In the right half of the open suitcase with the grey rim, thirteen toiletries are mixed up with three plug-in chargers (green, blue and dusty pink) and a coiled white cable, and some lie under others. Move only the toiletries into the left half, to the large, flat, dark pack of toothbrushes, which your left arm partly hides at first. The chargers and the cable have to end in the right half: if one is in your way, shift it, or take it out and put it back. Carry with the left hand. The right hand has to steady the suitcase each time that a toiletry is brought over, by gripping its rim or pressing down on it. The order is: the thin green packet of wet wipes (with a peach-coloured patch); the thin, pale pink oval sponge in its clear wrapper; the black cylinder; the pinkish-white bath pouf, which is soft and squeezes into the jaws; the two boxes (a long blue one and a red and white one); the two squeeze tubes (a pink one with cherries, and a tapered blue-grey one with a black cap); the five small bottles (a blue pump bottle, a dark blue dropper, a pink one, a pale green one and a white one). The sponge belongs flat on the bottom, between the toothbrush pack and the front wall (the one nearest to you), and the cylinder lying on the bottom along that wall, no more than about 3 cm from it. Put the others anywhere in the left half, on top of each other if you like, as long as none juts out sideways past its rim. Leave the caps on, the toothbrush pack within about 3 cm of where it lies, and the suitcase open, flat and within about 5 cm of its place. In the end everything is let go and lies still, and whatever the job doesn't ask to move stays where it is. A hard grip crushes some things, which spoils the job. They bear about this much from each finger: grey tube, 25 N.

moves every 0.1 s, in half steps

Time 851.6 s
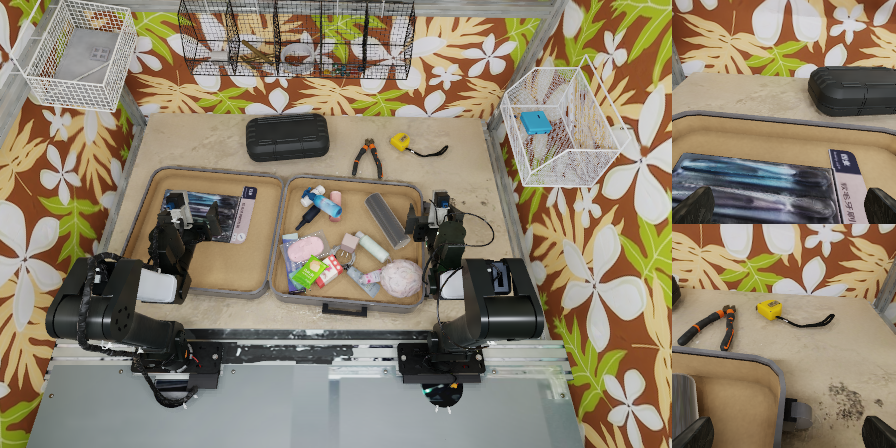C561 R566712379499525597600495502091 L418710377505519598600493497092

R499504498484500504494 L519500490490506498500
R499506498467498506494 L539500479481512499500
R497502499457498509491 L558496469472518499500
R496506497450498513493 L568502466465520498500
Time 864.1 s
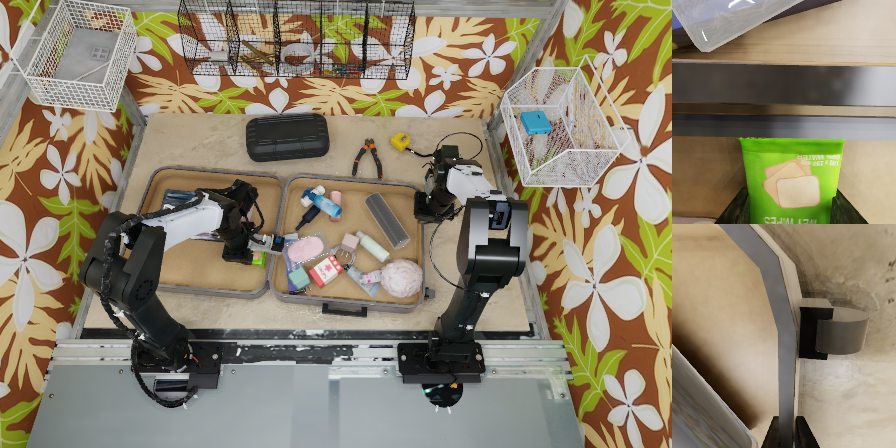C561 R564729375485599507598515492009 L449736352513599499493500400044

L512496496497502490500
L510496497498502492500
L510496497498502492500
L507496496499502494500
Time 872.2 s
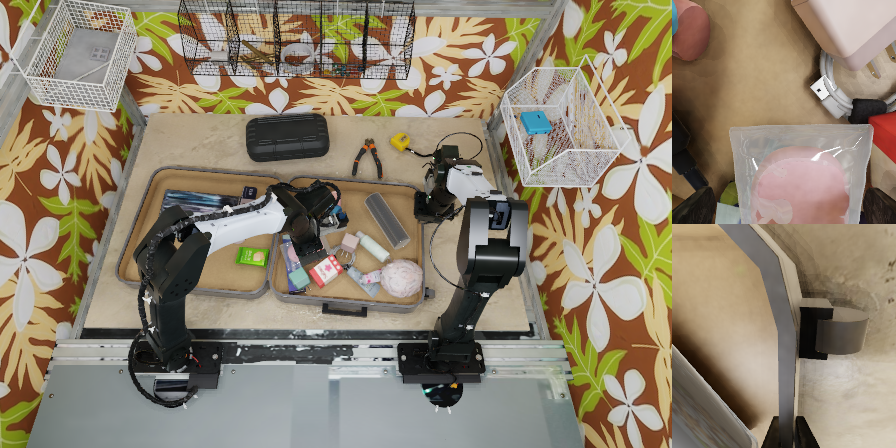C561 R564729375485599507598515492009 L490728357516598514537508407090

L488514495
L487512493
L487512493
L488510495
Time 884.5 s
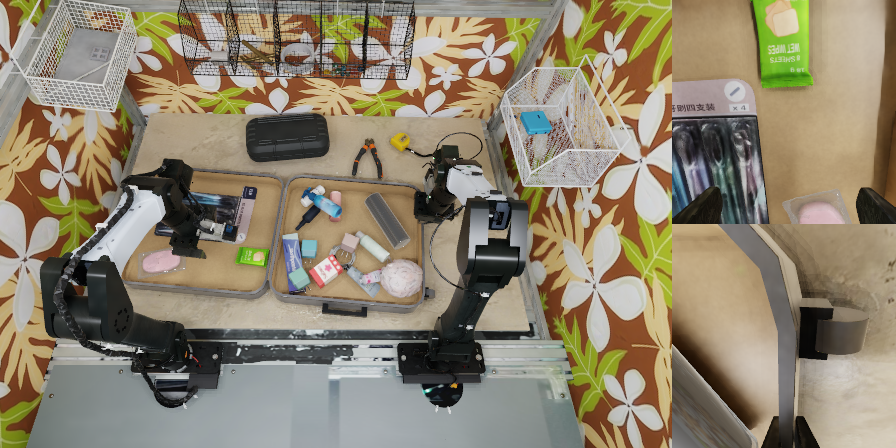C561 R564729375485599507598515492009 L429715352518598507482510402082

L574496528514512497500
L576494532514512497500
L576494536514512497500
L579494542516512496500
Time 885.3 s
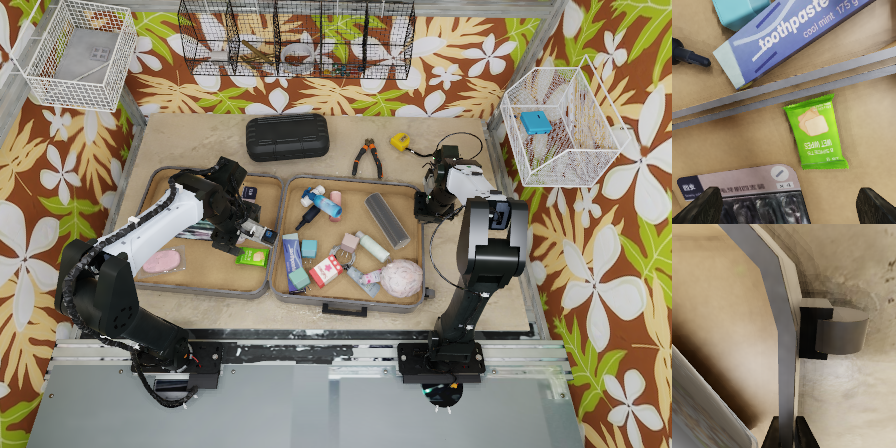C561 R564729375485599507598515492009 L452714355523597510463518409082

L584494543518514495500
L586494542517514493500
L586492542517514493500
L588494541519514492500
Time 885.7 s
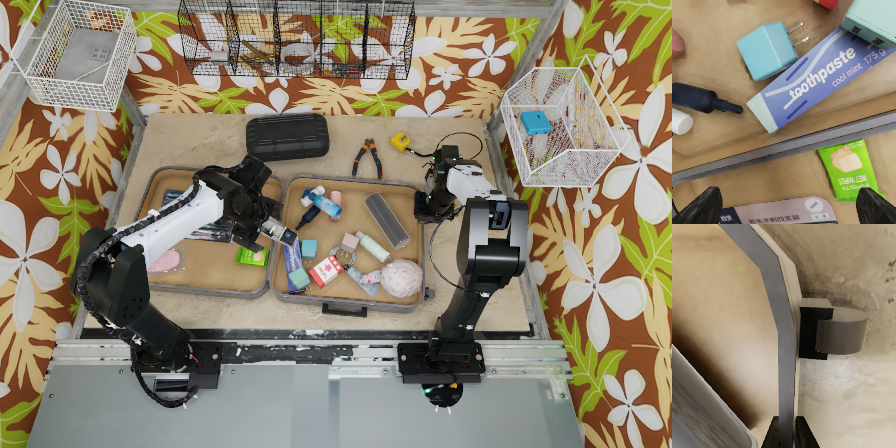C561 R564729375485599507598515492009 L466713358527596512453524415082

L590494541519514492500
L591494540519514492500
L592492541519514492500
L592492541519514492500
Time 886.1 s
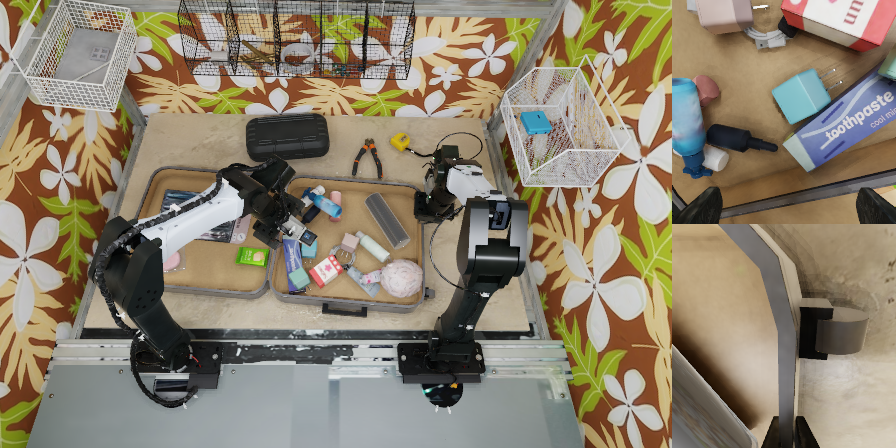C561 R564729375485599507598515492009 L479713360531594514445530422082

L591492540519514492500
L593494539520516491500
L593496539520518491500
L595496538521518493500
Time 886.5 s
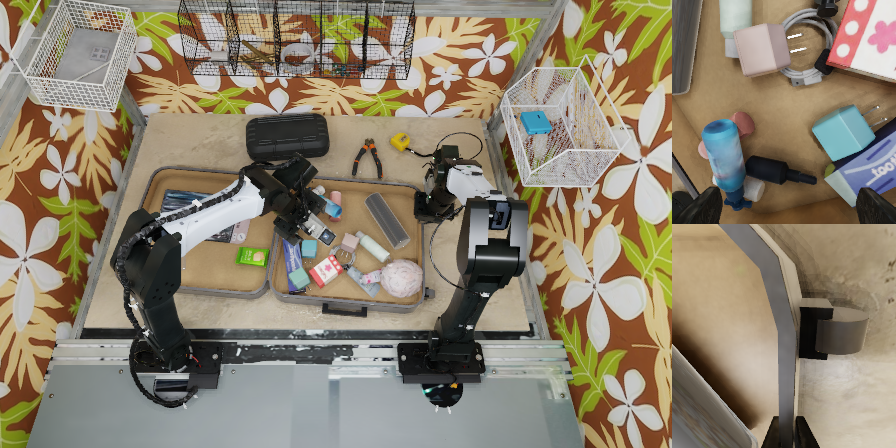C561 R564729375485599507598515492009 L492712363535592516440535428082

L596494539521518493500
L597494537521518493500
L594494536523518492500
L594496536523520492500
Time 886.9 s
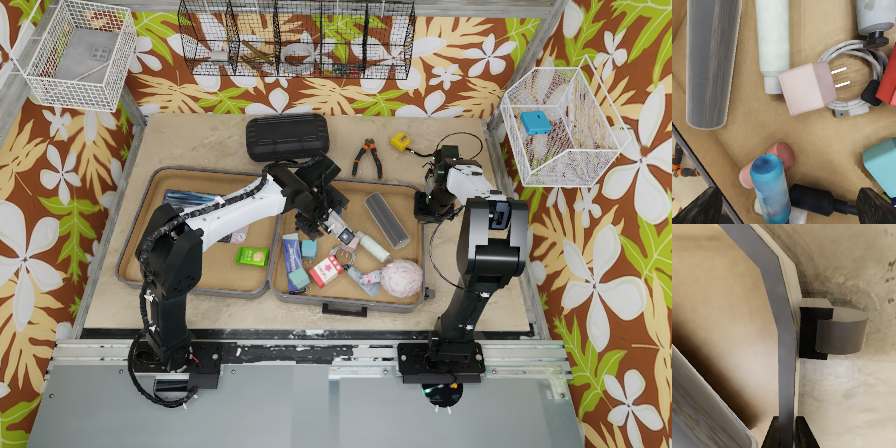C561 R564729375485599507598515492009 L505711366539590518434541437082

L596498535523520492500
L598500536522520490500
L598502534522518490500
L571502528517512493500
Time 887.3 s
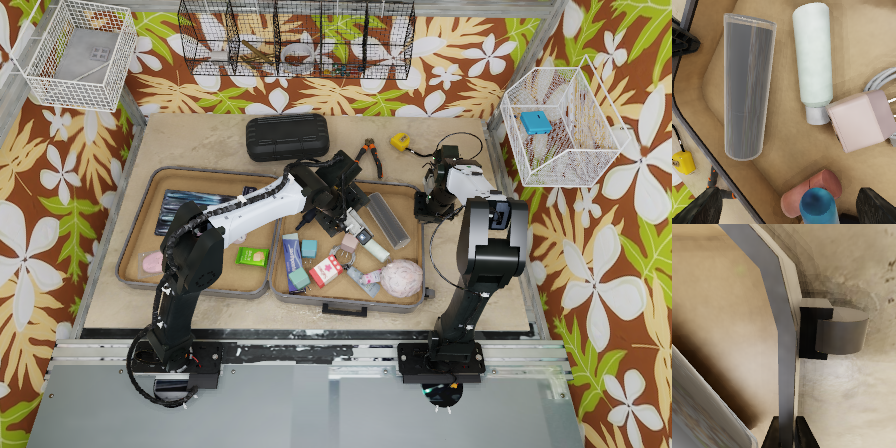C561 R564729375485599507598515492009 L518711369544588520429548447082

L566506526517512493500
L562508526518512495500
L564510527518512495500
L552512522515508494500
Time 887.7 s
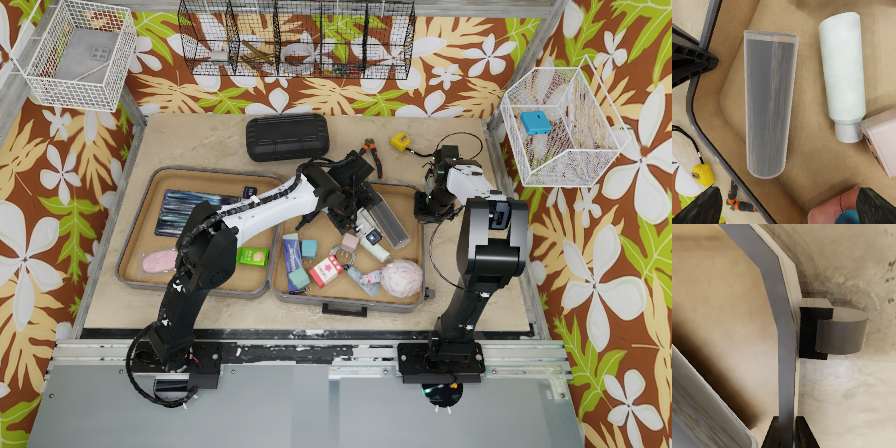C561 R564729375485599507598515492009 L524712370546586521427550453082

L544514519513506495500
L541514521513506495500
L542516523513506495500
L541516521513506495500
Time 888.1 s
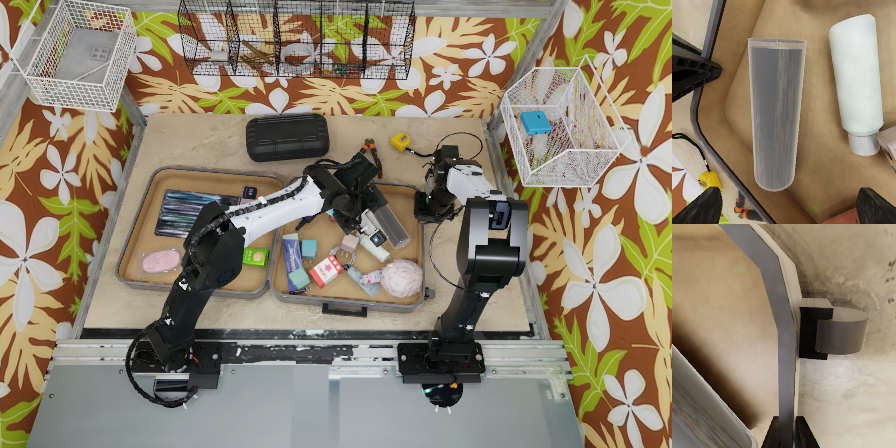C561 R564729375485599507598515492009 L528714371547586521426552457082

L537516519513504495500
L538512520512504493500
L540512520514504492500
L538512520512504493500
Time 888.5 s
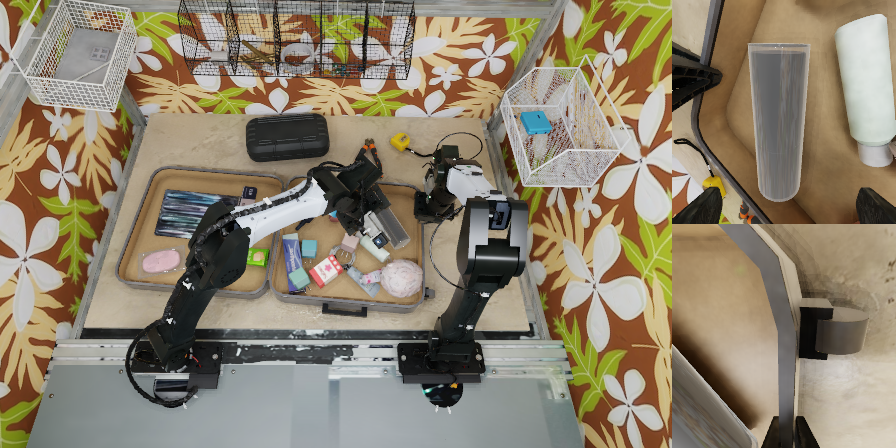C561 R564729375485599507598515492009 L530716371548585522425553460082

L533510519511502494500
L527506517511502494500
L525504516511500494500
L525504516509500495500
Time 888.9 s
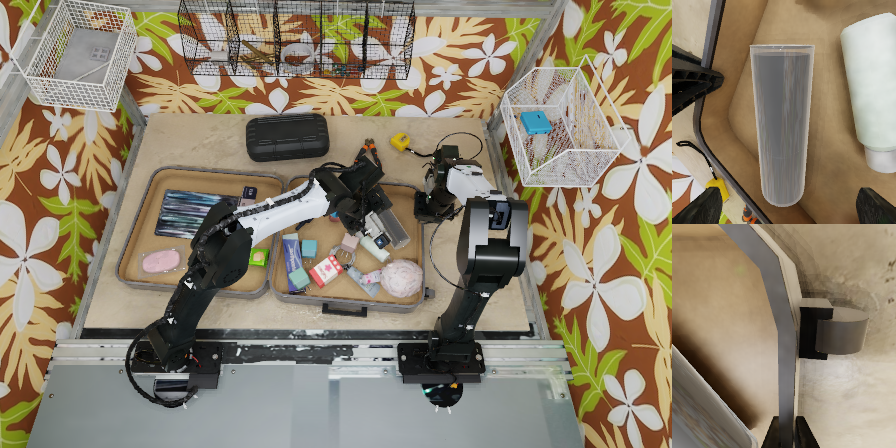C561 R564729375485599507598515492009 L532716372549584522425554461082

L522504516509500495500
L518504513507500496500
L511504508
L507500505
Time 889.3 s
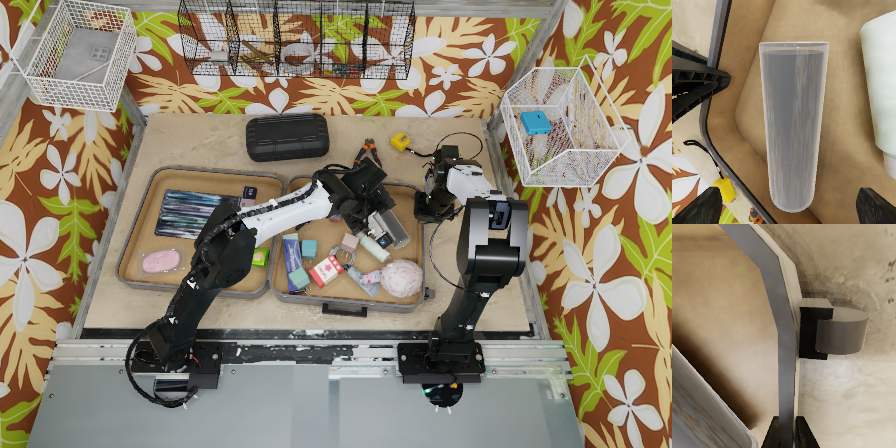C561 R564729375485599507598515492009 L534717373550583525426556463082

L504498503
hold
hold
hold
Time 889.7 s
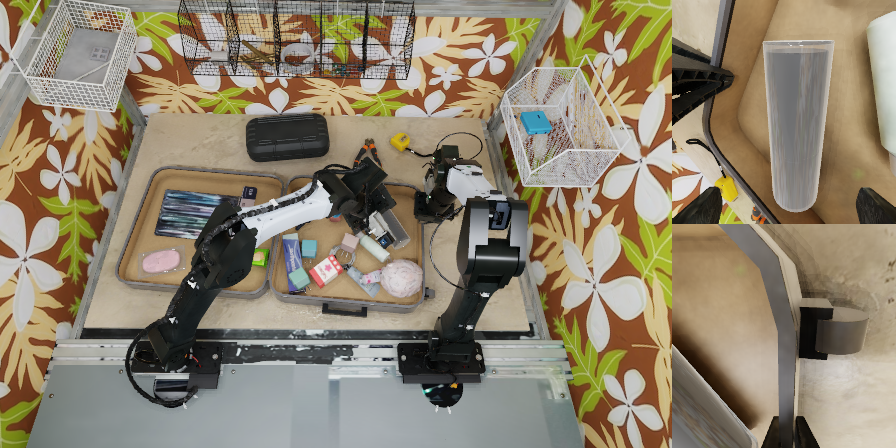C561 R564729375485599507598515492009 L534717374550583525426556463082

L510518497494500510485
L520536494489502522485
L522554495488502520492
L507570487486500521500
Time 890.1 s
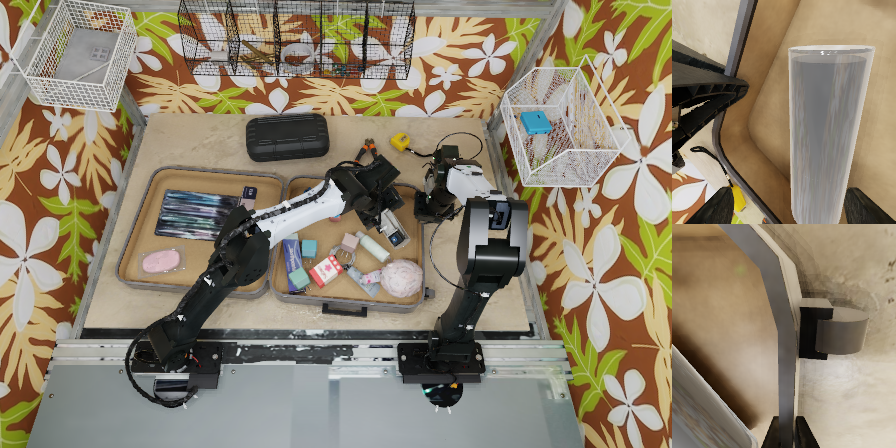C561 R564729375485599507598515492009 L541720375548584524424554464068

L490570485487498518500
L487542493492498511500
L493526499495498507500
L498518501
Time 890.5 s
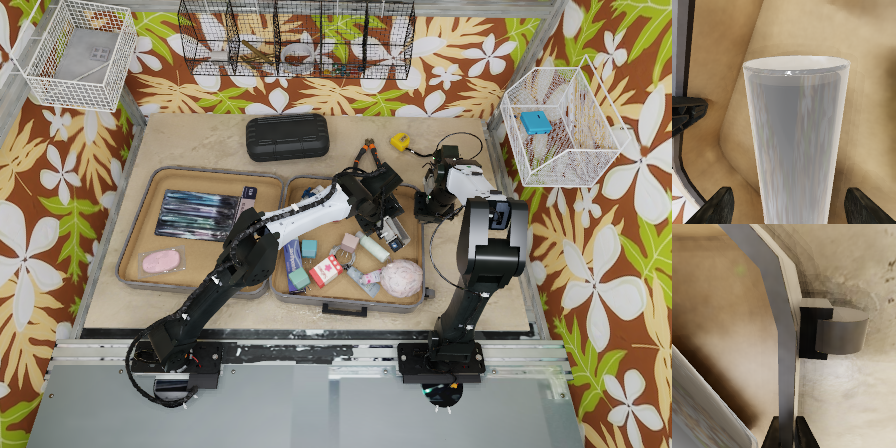C561 R564729375485599507598515492009 L541726375544587522422549463068

L499522503
L496530500496498505500
L496530500496498505500
L498526501
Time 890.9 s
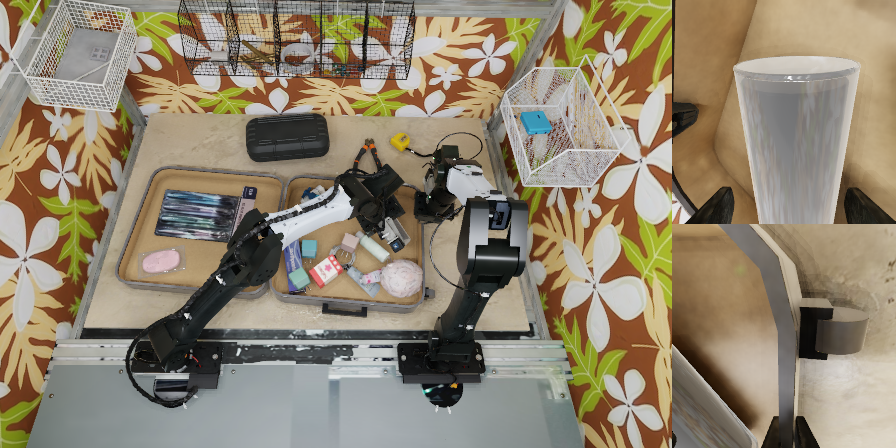C561 R564729375485599507598515492009 L542729376544587521421549462068

L502522504
L499516503
L498510501
L496504500
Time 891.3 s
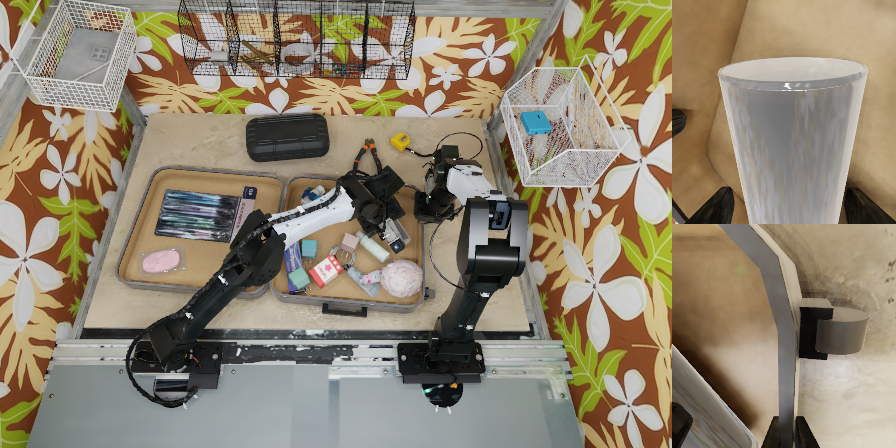C561 R564729375485599507598515492009 L542731376543588521421548462068

L496504500
L496504500
L496504500
L496504500
L496504500
L496504500
L497504499
L497504499
L497504499
L497502499
hold
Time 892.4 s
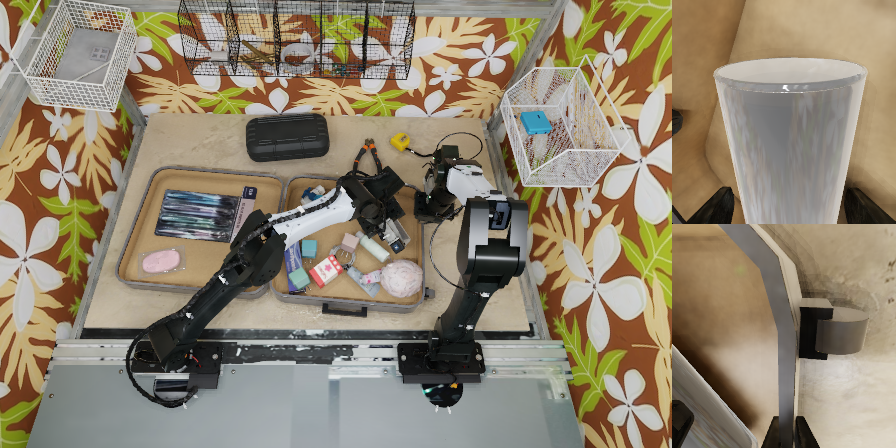C561 R564729375485599507598515492009 L542732376543588521421548461068

hold
L498500501500500500460
L498500501500500500460
L498500501500500500460
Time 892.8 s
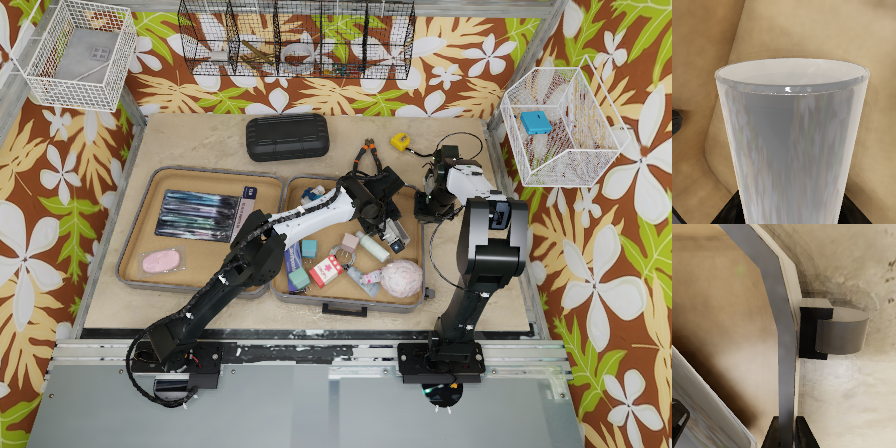C561 R564729375485599507598515492009 L542732376543588521421548461047

L498500501500500500460
L499500498500500500460
L499500498500500500460
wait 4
L497478499501500497490
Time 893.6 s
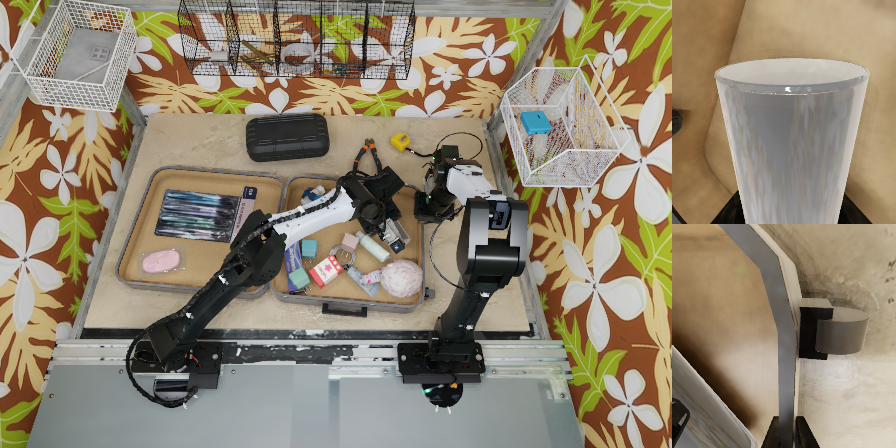C561 R564729375485599507598515492009 L542732376543588521421548461047

L495454498503500496490
L491428496
L487402493
L476382490500496496490
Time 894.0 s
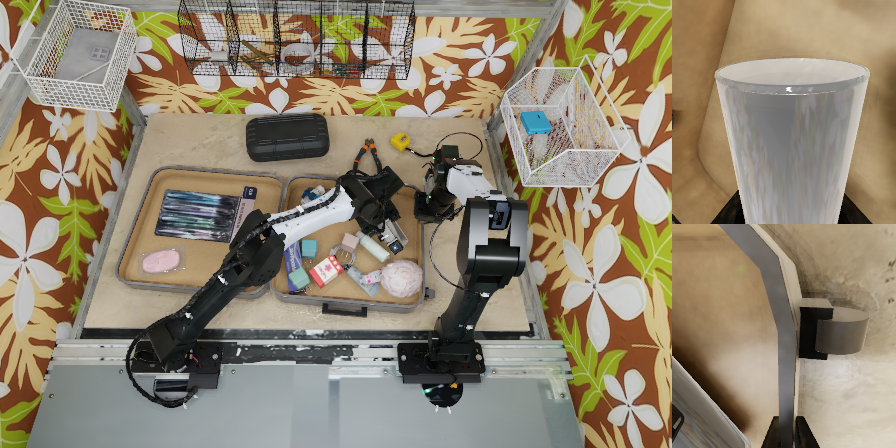C561 R564729375485599507598515492009 L540731374540590519420544460047

L471362488501494493490
L475366491503492489490
L479380495503492489490
L469402494501488493490
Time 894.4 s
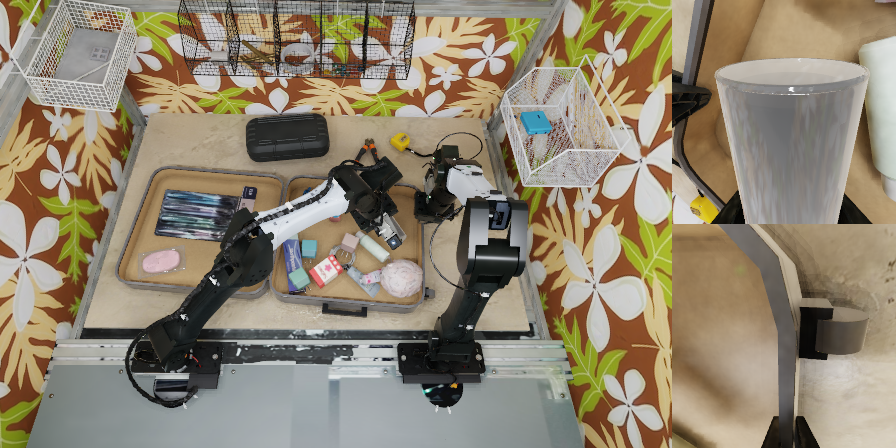C561 R564729375485599507598515492009 L536720372540590519421544457047

L460420492496486497490
L441422486494482501490
L431412485494480501490
L423408482495478498490
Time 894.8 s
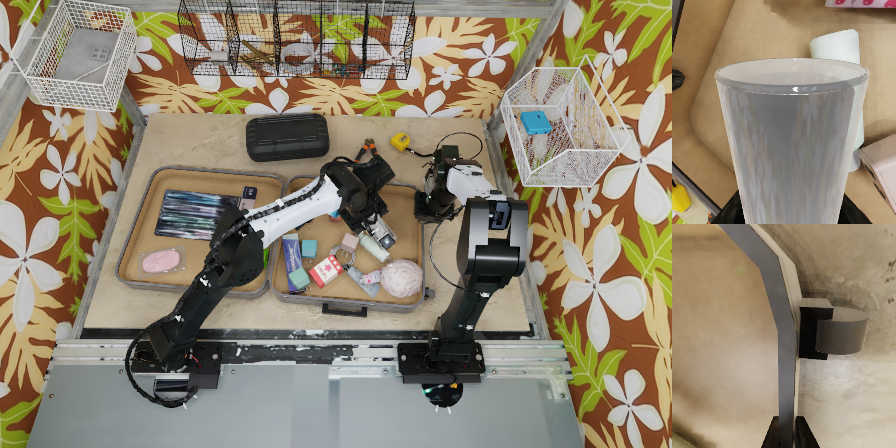C561 R564729375485599507598515492009 L527717368533593515422536448047

L422408481495476496490
L422420481495476496490
L423432480496476497490
L424446481496476497490
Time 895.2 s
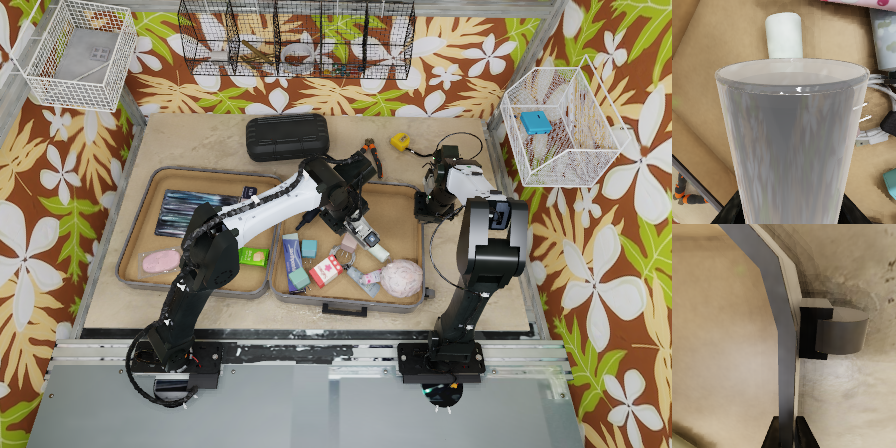C561 R564729375485599507598515492009 L514712364528595513428530438047

L423454480497476499490
L423454480499476498490
L425452483500476496490
L428452484500476496490
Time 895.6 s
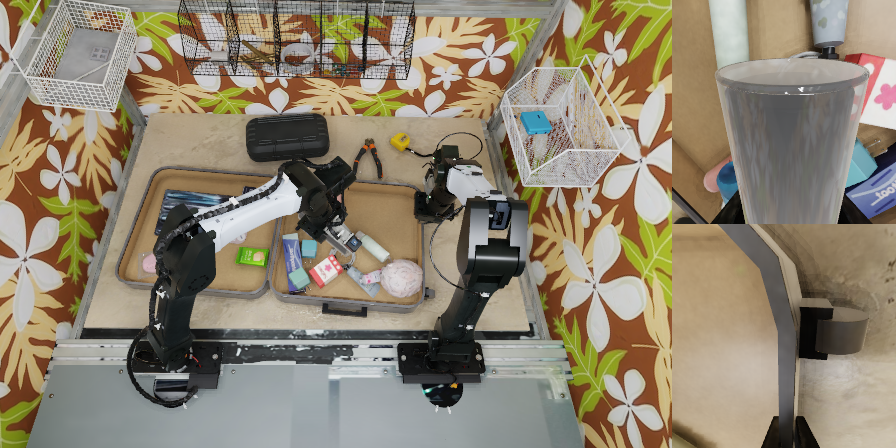C561 R564729375485599507598515492009 L502712359521597510433522429047

L429454486502476495490
L429458486501476497490
L427462482501476497490
L427464482500476500490
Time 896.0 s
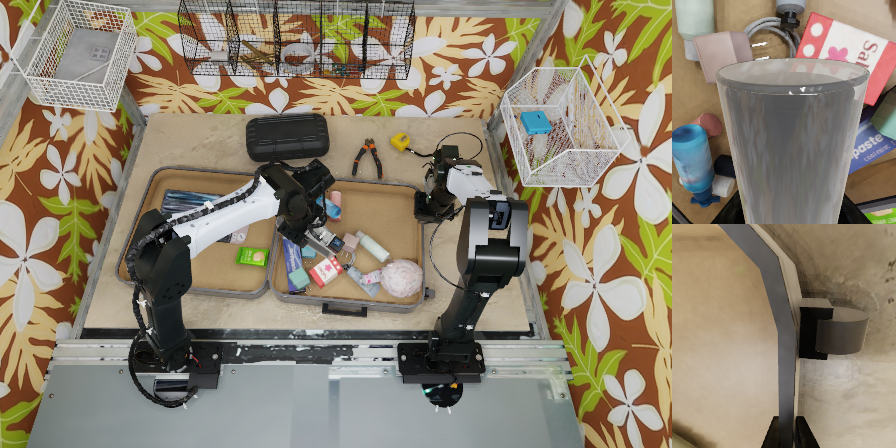C561 R564729375485599507598515492009 L490711355518598510442518421047

L423466480500476500490
L422468478498476501490
L421470474499476503490
L421472474497476504490
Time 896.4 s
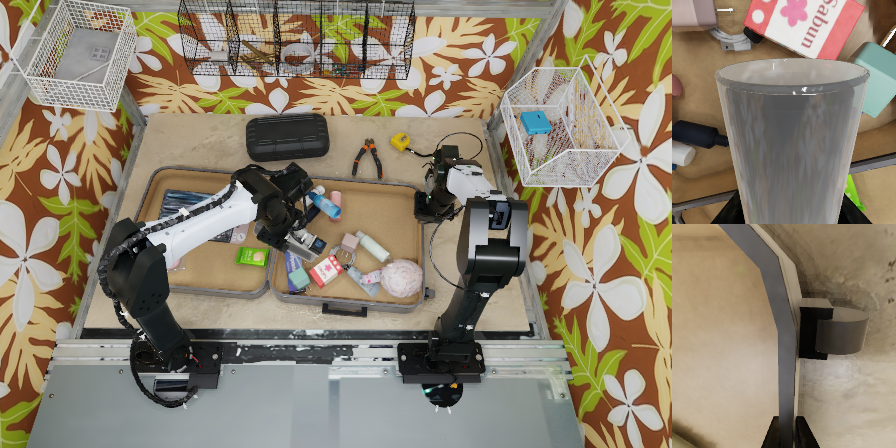C561 R564729375485599507598515492009 L476711351513599509453514413047

L420474473497476504490
L418476474497476504490
L417478472496476505490
L417482472497476506490
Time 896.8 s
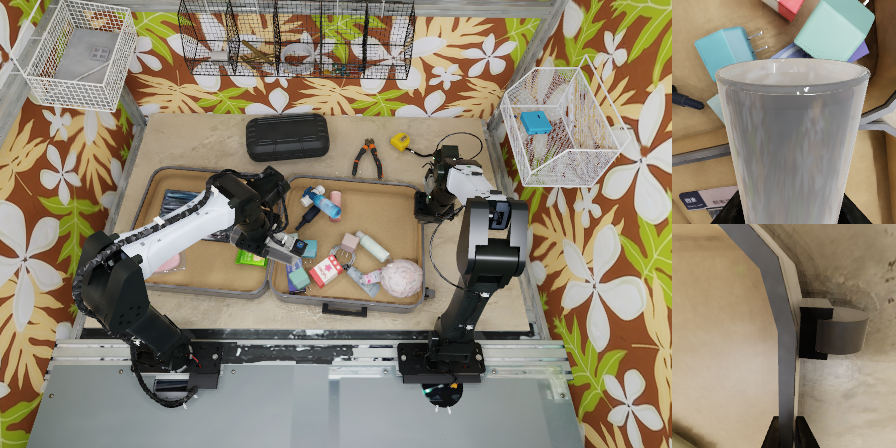C561 R564729375485599507598515492009 L463710346509599506464509407047

L419488471497476506490
L418496469497478506490
L420500468497478506490
L421506472495478507490
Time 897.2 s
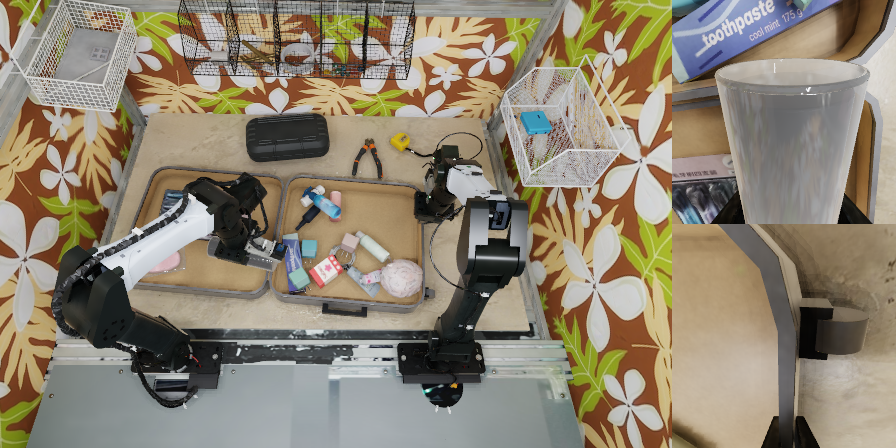C561 R564729375485599507598515492009 L450713342504600503476504403047

L427512473494478506490
L430522476494478506490
L435528476496480505490
L456534485499486503490
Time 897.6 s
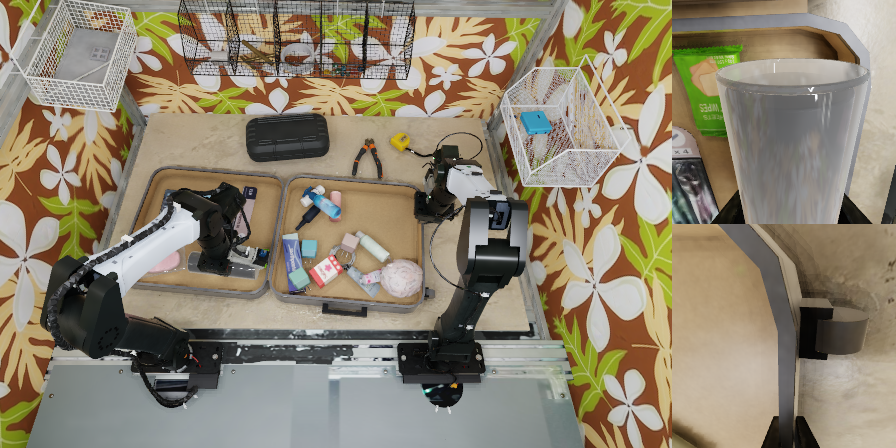C561 R564729375485599507598515492009 L439719336499600497488497401047

L473534496504492500490
L488530504506498499490
L495514512508500498490
L501510515508500498490
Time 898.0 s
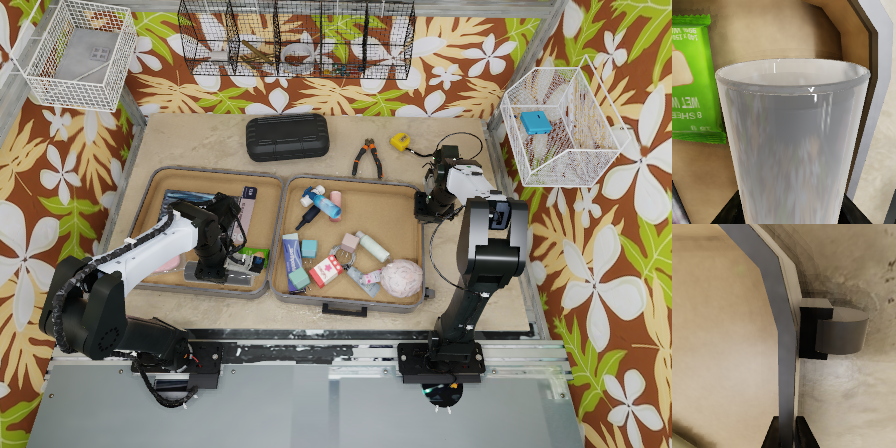C561 R564729375485599507598515492009 L436725335499600496491496400047

L503510514508500498490
L500516509
L501516506
L502512508
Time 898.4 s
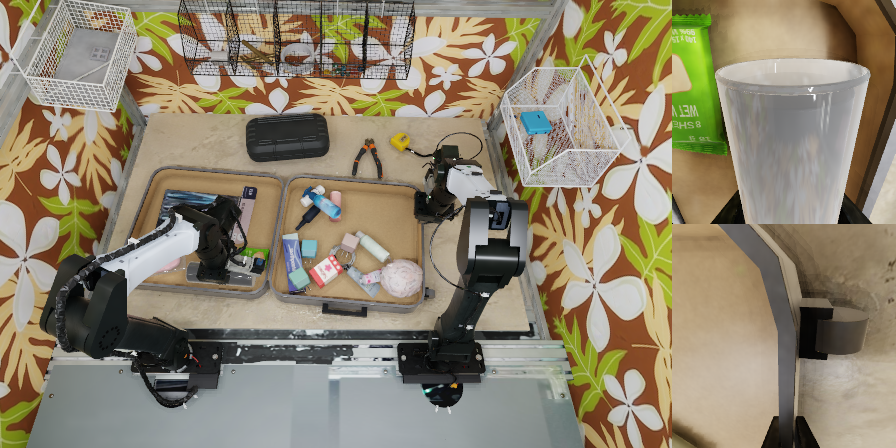C561 R564729375485599507598515492009 L436729335500600498491498400047

L502512508
L502510508
L503510505
L503504505
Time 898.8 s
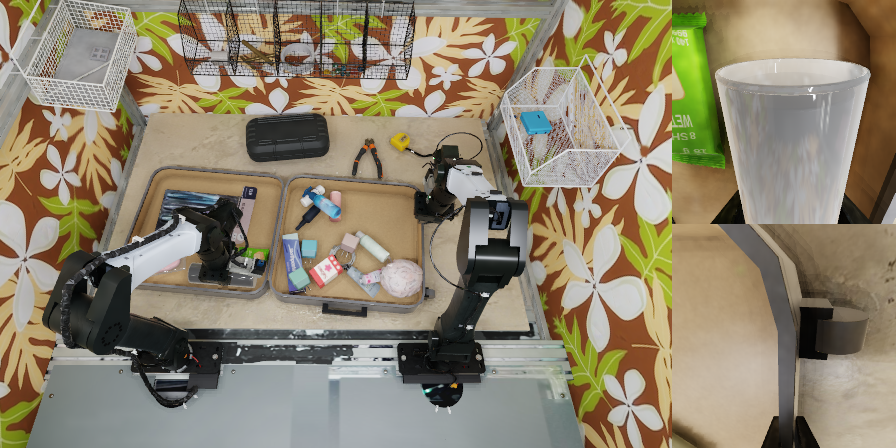C561 R564729375485599507598515492009 L436731336500600498491498400047

L501498506
L500496504
L499494503
L501494502
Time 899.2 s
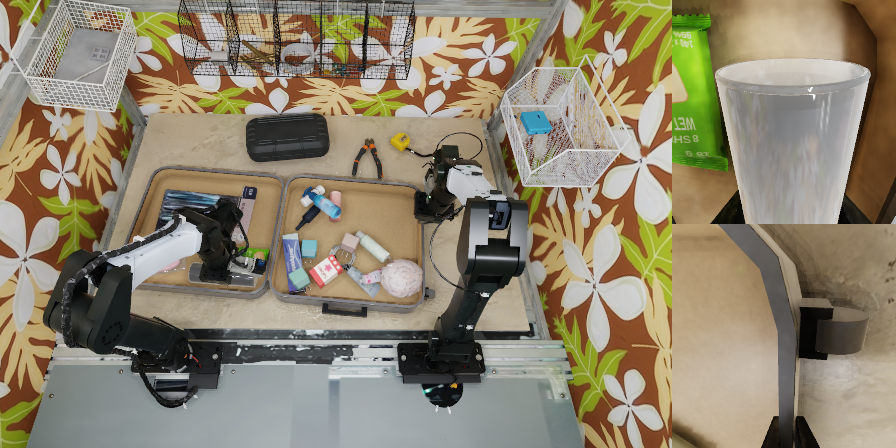C561 R564729375485599507598515492009 L437732336500600499491499400047

L498494501
L498494501
L498494501
L500494500
L501494502
L501494502
L502496504
L502496504
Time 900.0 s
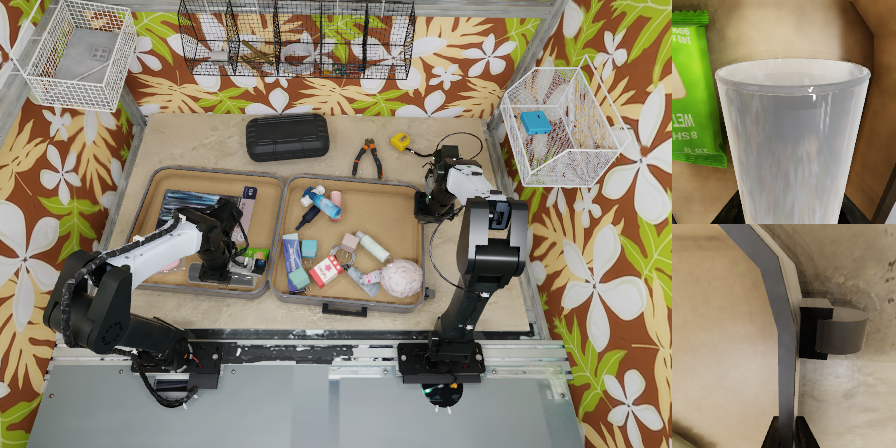C561 R564729375485599507598515492009 L436731336499600499491499400047

hold
hold
L501500502500500500521
L501500502500500500520
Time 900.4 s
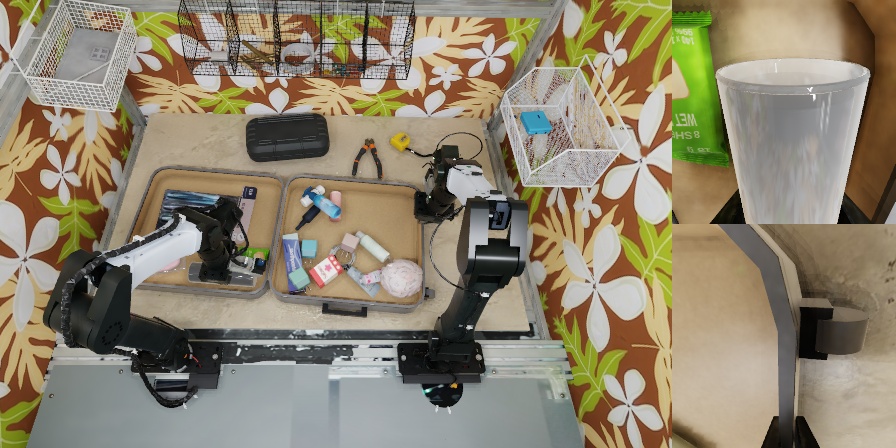C561 R564729375485599507598515492009 L436731336499600499491499400057

L501500502500500500518
hold
L498504496
L498504496
L498482496
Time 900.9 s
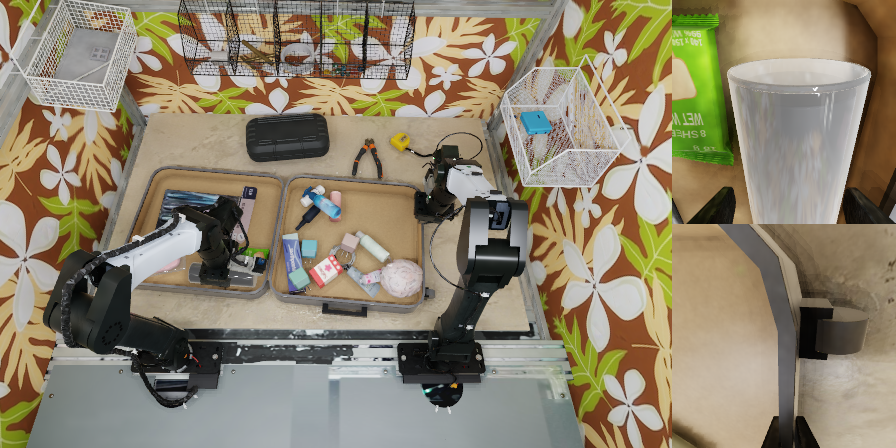C561 R564729375485599507598515492009 L437731337499600499491499400066

L498458496
L506434499
L512420498
L531432490501496497500
